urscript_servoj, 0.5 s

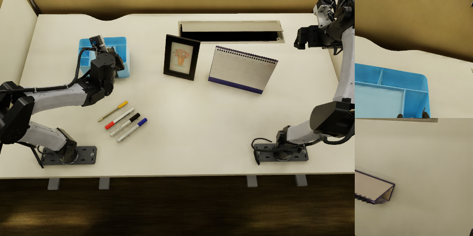R joints -12 78 99 -85 -5 -12, 277 -444 299, 46 -1 -89, 2 -100 2, 92. L joints -43 77 33 25 -43 -26, 348 239 182, 97 4 -23, 9 -97 22, 14. Camera -303 12 972, 42 -2 -91, -2 -100 1
servoj([-0.2150, 1.3608, 1.7231, -1.4751, -0.0876, -0.2140]) # right
rq_move(0) # right
servoj([-0.7441, 1.3448, 0.5823, 0.4341, -0.7458, -0.4529]) # left
rq_move(216) # left

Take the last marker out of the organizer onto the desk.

servoj([-0.7204, 1.1822, 0.7494, 0.1641, -0.7504, -0.4416]) # left
rq_move(227) # left
